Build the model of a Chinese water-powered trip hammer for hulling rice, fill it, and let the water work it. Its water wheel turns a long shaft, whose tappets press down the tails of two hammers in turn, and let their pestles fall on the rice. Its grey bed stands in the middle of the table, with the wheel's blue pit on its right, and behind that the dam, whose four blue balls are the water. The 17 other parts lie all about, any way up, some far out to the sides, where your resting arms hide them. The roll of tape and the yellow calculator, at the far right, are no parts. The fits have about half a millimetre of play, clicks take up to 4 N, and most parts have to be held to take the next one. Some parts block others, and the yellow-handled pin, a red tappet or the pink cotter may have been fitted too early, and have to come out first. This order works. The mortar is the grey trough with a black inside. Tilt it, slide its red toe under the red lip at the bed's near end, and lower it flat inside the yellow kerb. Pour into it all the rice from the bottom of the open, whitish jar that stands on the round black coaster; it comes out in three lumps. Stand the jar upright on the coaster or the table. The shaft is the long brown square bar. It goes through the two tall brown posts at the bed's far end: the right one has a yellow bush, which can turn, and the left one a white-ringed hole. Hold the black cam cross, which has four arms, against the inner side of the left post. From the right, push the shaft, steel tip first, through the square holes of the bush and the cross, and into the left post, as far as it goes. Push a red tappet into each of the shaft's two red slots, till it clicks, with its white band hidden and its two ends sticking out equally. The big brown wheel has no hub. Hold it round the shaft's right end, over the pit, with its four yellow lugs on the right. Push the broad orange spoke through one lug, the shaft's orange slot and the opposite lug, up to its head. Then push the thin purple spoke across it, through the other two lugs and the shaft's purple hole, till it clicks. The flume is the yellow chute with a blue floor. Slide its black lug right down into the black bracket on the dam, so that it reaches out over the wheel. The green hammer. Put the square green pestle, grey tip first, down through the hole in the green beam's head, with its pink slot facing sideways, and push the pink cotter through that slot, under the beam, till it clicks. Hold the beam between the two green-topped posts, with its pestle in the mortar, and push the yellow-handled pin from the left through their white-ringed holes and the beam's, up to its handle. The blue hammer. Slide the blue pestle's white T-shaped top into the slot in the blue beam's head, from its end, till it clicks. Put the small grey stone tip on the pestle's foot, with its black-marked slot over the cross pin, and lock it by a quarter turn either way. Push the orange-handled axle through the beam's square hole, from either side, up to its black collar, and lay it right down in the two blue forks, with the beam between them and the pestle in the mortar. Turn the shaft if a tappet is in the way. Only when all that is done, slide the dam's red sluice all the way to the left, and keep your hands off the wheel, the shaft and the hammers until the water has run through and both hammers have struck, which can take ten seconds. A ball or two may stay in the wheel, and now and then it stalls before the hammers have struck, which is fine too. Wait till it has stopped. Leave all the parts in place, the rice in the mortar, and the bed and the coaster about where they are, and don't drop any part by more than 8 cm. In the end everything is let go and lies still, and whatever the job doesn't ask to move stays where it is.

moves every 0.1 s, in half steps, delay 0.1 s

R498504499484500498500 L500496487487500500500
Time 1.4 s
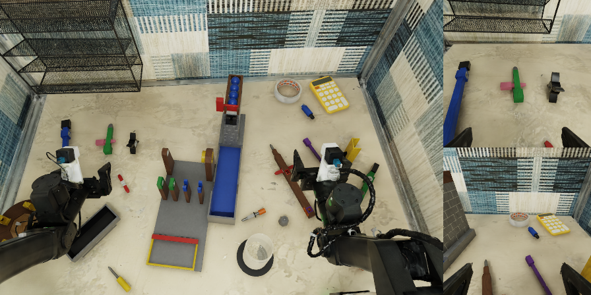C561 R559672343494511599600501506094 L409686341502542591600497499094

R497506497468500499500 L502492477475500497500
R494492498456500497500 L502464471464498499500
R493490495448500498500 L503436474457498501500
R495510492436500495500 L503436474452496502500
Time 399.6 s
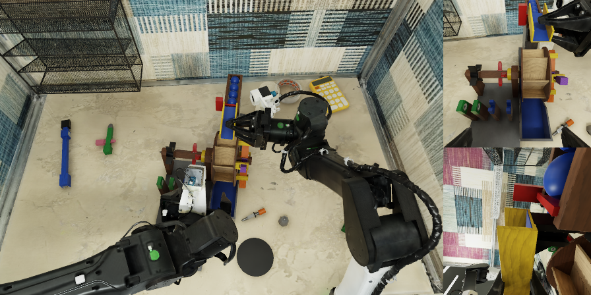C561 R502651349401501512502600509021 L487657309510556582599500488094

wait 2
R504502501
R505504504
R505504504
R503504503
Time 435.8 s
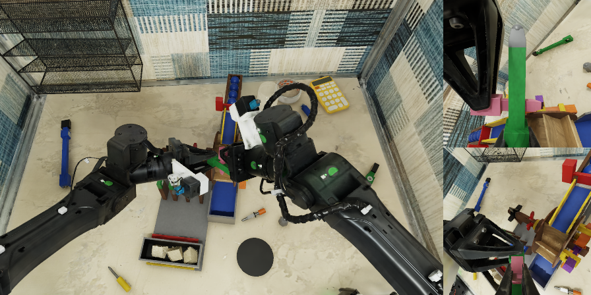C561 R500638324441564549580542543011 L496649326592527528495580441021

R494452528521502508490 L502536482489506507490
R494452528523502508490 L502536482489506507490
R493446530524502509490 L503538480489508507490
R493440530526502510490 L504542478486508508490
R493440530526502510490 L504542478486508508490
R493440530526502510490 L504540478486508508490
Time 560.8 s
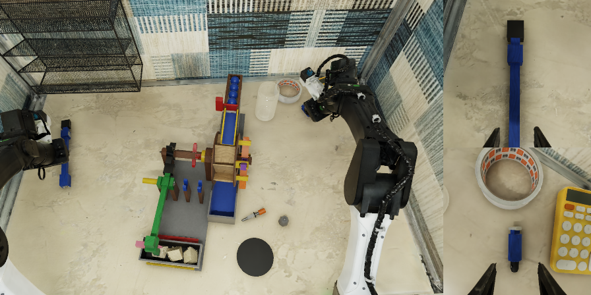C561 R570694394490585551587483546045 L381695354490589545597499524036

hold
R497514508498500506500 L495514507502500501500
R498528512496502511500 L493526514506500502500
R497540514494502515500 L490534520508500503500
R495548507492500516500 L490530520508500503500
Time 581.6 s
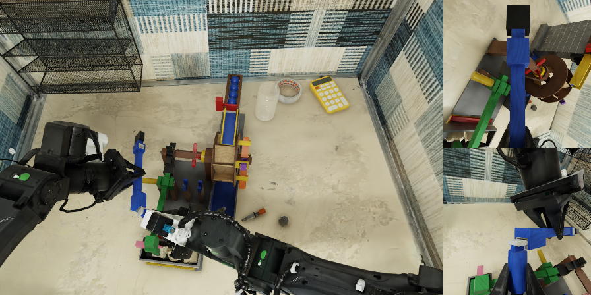C561 R463650294413525542536475590018 L453656319554575538566434536014

R496506500
R495506502
R497506503
R496506500
R496506500
R497504501
hold
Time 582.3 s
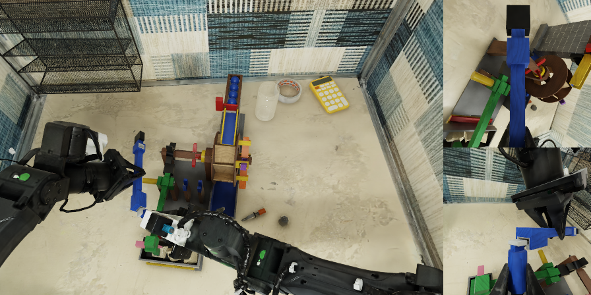C561 R463651294413525542536476590018 L453656319554575538566434536014

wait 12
R499496504
R499496504
R500496506
R500500504
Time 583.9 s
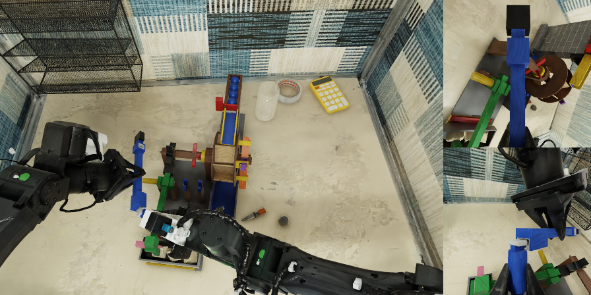C561 R463651294413525541536476590018 L453656319554575538566434536014

hold
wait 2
R497500503
R496502505
R496502511
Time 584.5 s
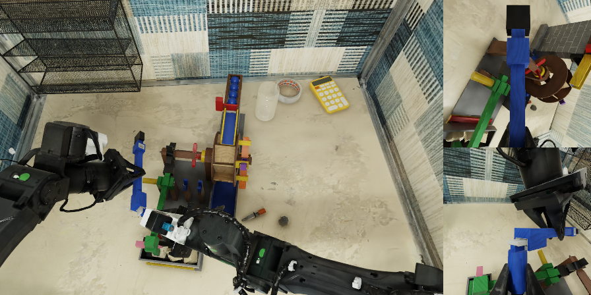C561 R463651295413526541536476590018 L453656319554575538566434536014

R497502514
R498504516
R498504516
R498502510
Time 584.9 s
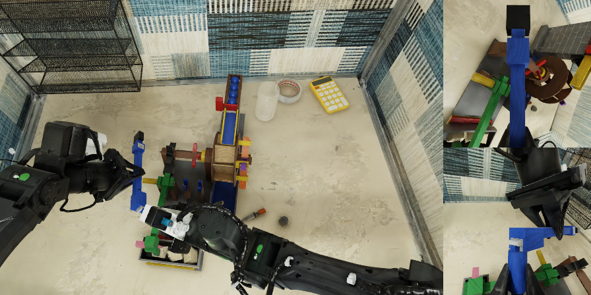C561 R462652297413526541535476590018 L453656320554575538566434536014

R499502508
R498500506
R500500504
R500500504
R500500504
R500500504
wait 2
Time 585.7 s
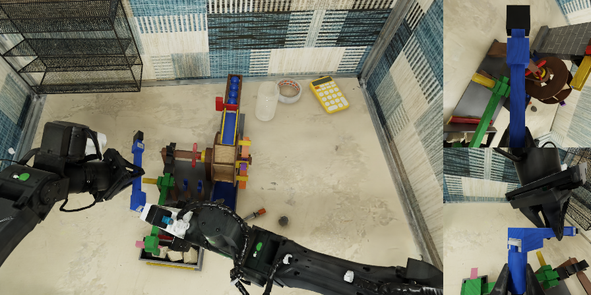C561 R462652298412526540535476591018 L453656320554575538566434536014

hold
hold
hold
hold
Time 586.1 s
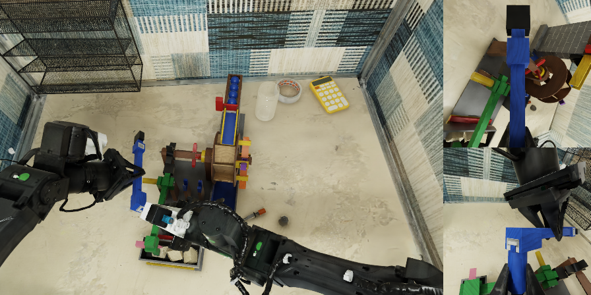C561 R462652298412525541535476590018 L453656320554575538566434536014

hold
R498502506
R496502511
R496506516
R498506516500502500490
R500504511
R501506509 L501502496496500500490
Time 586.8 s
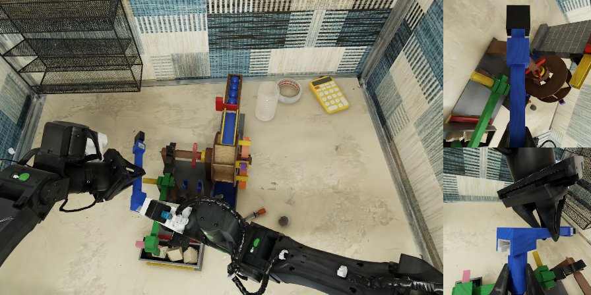C561 R462653301413526542537476590018 L453656319555575538566434536014

R503506510500502500490 L503502491496502500490
R504508512 L505502487494502498490
R505510515499504497490 L505502487494502498490
R508512520499506497490 L507502488494502498490
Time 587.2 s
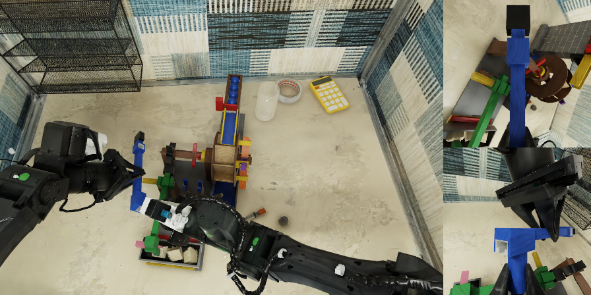C561 R462653301413525542536475590018 L453656319554575538566434536014

R508512520499506497490 L507502488494504498490
R508512520499508497490 L507500488494504498490
R508512518497508497490 L507500486494504498490
R508512518497508497490 L509500486492504497490
